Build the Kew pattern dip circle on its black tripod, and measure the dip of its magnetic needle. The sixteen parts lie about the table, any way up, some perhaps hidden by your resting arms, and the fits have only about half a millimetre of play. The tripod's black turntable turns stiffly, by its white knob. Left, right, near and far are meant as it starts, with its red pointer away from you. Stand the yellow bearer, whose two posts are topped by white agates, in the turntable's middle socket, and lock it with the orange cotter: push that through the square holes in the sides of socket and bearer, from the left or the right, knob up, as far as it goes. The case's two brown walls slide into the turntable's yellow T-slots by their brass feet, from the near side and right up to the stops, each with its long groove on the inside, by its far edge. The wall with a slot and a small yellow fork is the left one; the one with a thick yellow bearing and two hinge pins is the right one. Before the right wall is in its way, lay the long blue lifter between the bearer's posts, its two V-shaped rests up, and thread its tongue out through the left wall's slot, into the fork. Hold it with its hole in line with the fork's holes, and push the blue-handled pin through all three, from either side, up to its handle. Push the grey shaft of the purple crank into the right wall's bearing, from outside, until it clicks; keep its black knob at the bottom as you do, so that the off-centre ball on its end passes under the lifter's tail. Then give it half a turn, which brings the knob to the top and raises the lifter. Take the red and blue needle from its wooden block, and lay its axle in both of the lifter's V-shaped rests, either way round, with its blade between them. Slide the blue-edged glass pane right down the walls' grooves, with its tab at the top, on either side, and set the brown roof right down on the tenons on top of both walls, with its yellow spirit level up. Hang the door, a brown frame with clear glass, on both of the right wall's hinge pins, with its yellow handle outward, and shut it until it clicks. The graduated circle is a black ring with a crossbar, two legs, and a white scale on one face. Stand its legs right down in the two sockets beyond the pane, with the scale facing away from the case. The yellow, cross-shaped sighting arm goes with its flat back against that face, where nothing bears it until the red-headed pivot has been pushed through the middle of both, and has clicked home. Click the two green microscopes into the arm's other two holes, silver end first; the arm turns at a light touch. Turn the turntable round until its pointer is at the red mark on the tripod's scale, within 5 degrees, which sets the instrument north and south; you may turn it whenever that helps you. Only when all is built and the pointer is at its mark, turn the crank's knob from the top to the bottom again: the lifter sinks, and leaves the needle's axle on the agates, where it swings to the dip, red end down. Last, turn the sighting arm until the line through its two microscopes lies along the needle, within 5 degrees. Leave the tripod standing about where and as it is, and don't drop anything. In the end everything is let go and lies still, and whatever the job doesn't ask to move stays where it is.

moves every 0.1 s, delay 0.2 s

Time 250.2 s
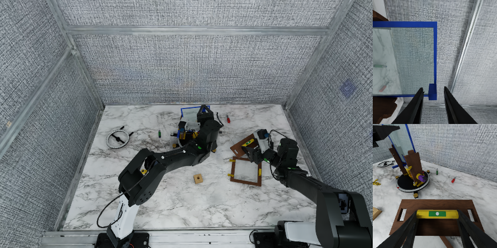C551 R568689374448537577583500556068 L519659398496503600487401503028

L500499499500500500488
L500499499500500500487
L500499499500500500487
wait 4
L500498500500501500490
L501498501500503501490
L501497501500504501490
L502497501500505502490
L503497501501505502490
L503496501501506502490
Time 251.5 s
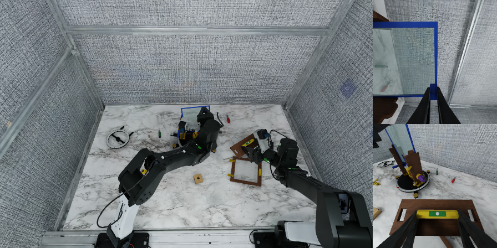C551 R568689374448537577583500556068 L519659399496504600488401504014

L502495500501506501490
L502495500501506501490
L502494500501506501490
L502494500501506501490
L502493499502506501490
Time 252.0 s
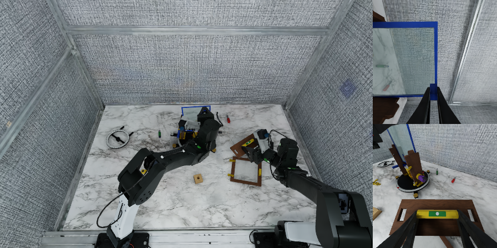C551 R568689374448537577583500556068 L520660399499505600491400505014

L502492499502506500490
L502491499502506500490
L502490498502506501490
L503490498502506501490
L503489498503506501490
